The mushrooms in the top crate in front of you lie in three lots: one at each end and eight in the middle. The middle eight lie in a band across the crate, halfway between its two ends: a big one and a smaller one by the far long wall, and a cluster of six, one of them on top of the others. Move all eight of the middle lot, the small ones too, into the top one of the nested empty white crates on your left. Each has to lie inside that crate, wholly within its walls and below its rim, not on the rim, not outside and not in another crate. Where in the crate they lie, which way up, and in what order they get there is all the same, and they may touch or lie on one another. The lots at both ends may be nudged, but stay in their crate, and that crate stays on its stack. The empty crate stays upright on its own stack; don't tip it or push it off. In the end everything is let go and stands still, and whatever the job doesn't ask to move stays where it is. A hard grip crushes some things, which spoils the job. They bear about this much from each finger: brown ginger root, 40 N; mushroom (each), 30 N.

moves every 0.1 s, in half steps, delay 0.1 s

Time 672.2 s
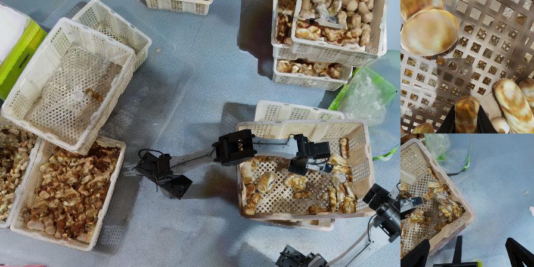C574 R642885307531589534578497438095 L594970351515599494469499405025

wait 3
L504484500
L507470501
L511440504
L511420508
L498408514501498497500
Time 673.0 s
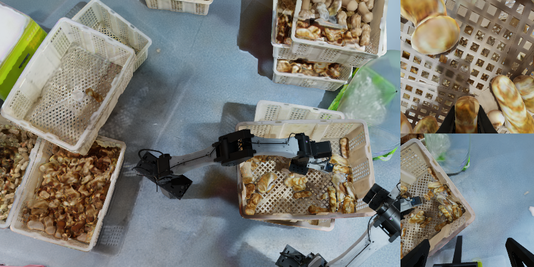C574 R642885307531589534578497438095 L595964351515599494469499405025

L483404519500494500500
L466398523500490500500
L462378532500486496500
L461364539501480488500
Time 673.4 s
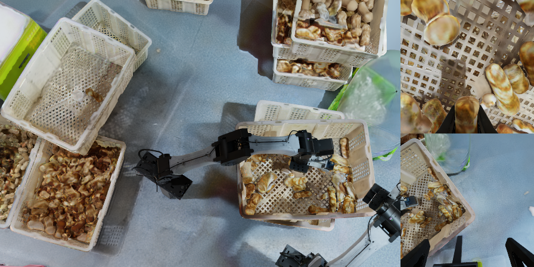C574 R642885307531589534578497438095 L592959352510599494470497405025

L455370539501476488500
L444388540503470492500
L439406540502468495500
L431418542503464496500
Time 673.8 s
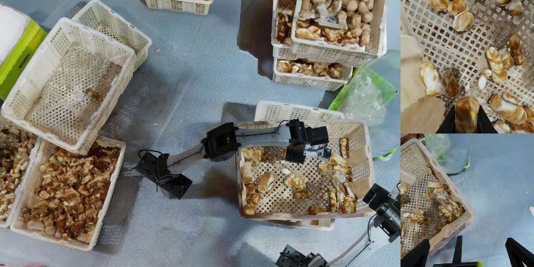C574 R642885307531589534578497438095 L584941358515599495481498402025

L430420544503462496500
L429420547505462496500
L428422548505462493500
L422430546505462493500
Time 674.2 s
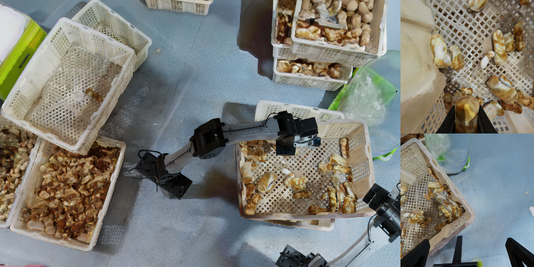C574 R642885307531589534578497438095 L573933363514599497498497400025

L420436547505462493500
L420440547505462493500
L419444548506462495500
L416450547506462495500
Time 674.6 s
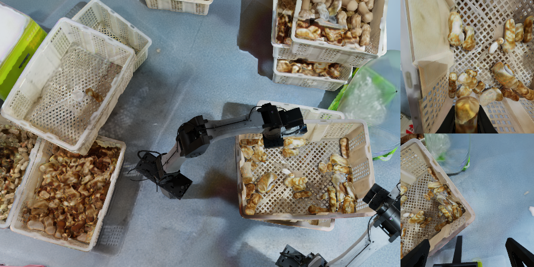C574 R642885307531589534578497438095 L561927369514599500515498401025

L416452547505462496500
L413458546505462496500
L412462544505464496500
L410468543506464495500
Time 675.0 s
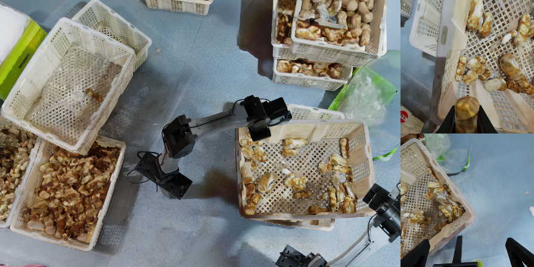C574 R642885307531589534578497438095 L548922375514599502532497405025

L412468542507464497500
L410472543507464497500
L410476543507464497500
L406482540505464497500
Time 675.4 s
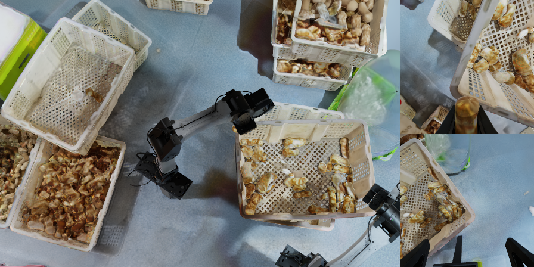C574 R642885307531589534578497438095 L536920380514599504545497411025

L408484539505464497500
L410486539507466497500
L411490536508466498500
L408492535506468499500
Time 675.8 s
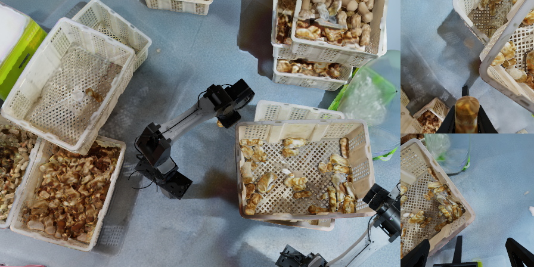C574 R642885307531589534578497438095 L522919387513599507561497421025

L409492537506468499500
L408496535506468499500
L409498532506470499500
L410498530506472499500
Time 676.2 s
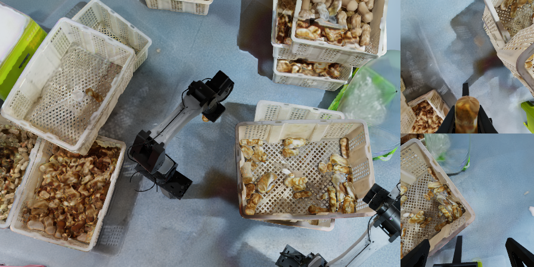C574 R642885307531589534578497438095 L508920393511599509575498434025

L411498531507474501500
L412500529507474501500
L414502528506476499500
L415500527506476499500
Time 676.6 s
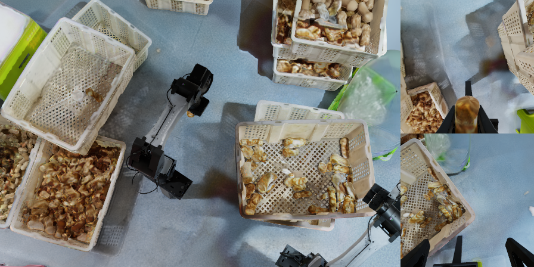C574 R642885307531589534578497438095 L491922399508599511587499450025

L416500529508476498500
L418500528508476498500
L420502527510476497500
L421500529510478497500
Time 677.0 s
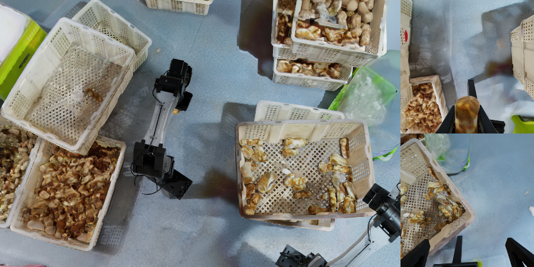C574 R642885307531589534578497438095 L476923403505599512594499466025

L422502531510478497500
L421504533508478498500
L421508533506478499500
L422510535506476499500
